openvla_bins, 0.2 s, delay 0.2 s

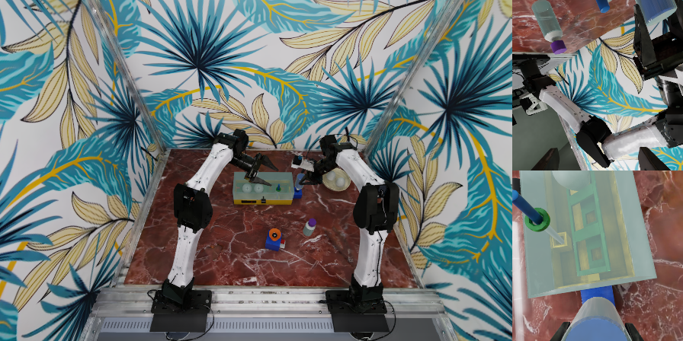R 201 38 939, -56 44 70, 18 -76 62, 40. L 59 23 802, 88 46 12, 43 -88 22, 59. Camera 889, 1 -62 -78

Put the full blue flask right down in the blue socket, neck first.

128 129 130 128 128 128 81 128 128 128 128 128 128 164
